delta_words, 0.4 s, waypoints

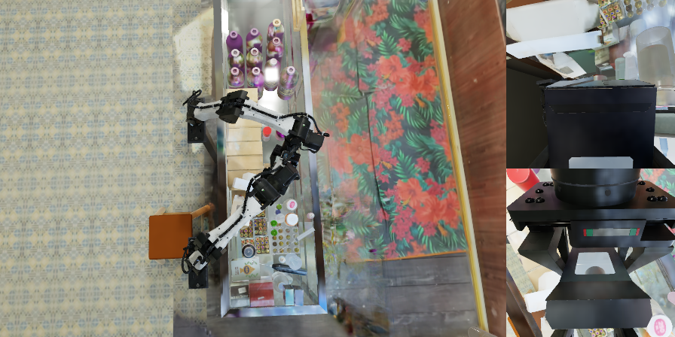R 92 1226 179, 18 91 39, 91 0 -41, 30. L 106 1293 206, -31 65 -69, 92 1 -40, 59. Camera 1454, 0 99 16, 100 0 0

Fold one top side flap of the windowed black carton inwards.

R left 1 down 4 away 1 tipleft 1 close 11 L right 0 close 2
